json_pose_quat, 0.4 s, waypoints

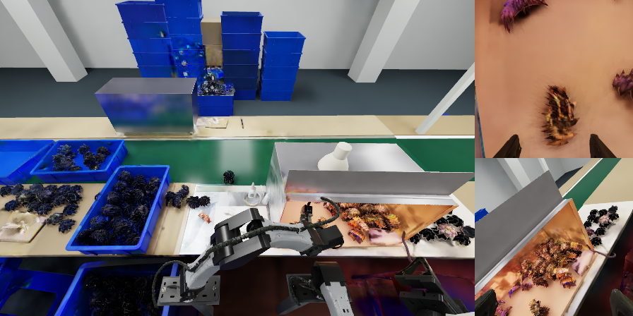R -55 -340 369, 71 -68 -17, -67 -59 -45, 93. L 188 -193 63, 62 -13 -78, -27 -96 -5, 59. Camera -129 73 805, 71 -2 -71, -2 -100 1
{"right": {"position": [-0.055, -0.340, 0.369], "rotation": [0.094, 0.625, -0.444, 0.635], "gripper": 0.093}, "left": {"position": [0.188, -0.193, 0.063], "rotation": [0.024, 0.933, -0.135, 0.333], "gripper": 0.059}}

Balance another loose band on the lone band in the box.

{"right": {"rotation": [0.095, 0.625, -0.444, 0.635]}, "left": {"position": [0.106, -0.133, 0.130], "rotation": [0.013, 0.910, -0.046, 0.412], "gripper": 0.060}}
